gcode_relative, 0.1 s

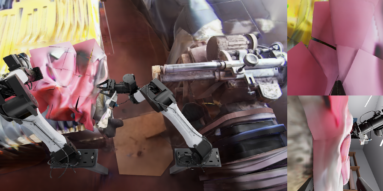R 376 209 5, 0 100 -4, 0 4 100, 62. L 435 555 64, 58 21 -79, 34 -94 0, 0. Camera -123 -27 887, 46 -1 -89, -1 -100 1

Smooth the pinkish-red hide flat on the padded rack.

T1 G91 G1 X-0.5 Y5.4 Z4.3 A0.2 B-0.2 C0.1 S52.9
